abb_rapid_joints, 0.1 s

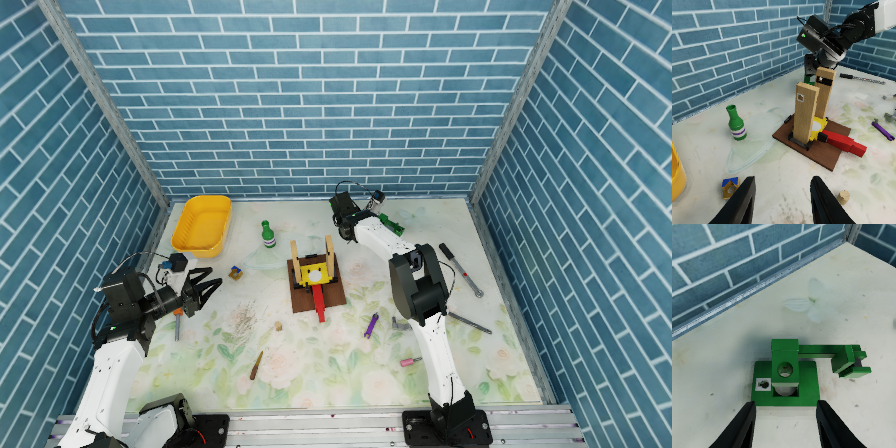R joints 25 134 110 -36 45 50, 548 -179 100, 62 -48 -62, -61 -79 0, 45. L joints 17 54 34 -10 58 26, 287 242 226, 68 -69 -27, -71 -70 1, 40. Camera -126 -45 914, 64 -1 -77, -2 -100 0
T_ROB_R: MoveAbsJ [25.4,133.5,110.3,-36.1,44.8,50.3], vmax, fine, tool0;
T_ROB_R: g_MoveTo 44.7;
T_ROB_L: MoveAbsJ [16.8,54.3,34.1,-10.5,58.3,26.3], vmax, fine, tool0;
T_ROB_L: g_MoveTo 40.4;

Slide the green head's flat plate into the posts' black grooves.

T_ROB_R: MoveAbsJ [24.4,135.7,112.3,-35.0,44.5,49.4], vmax, fine, tool0;
T_ROB_R: g_MoveTo 45.6;
T_ROB_L: g_MoveTo 40.9;
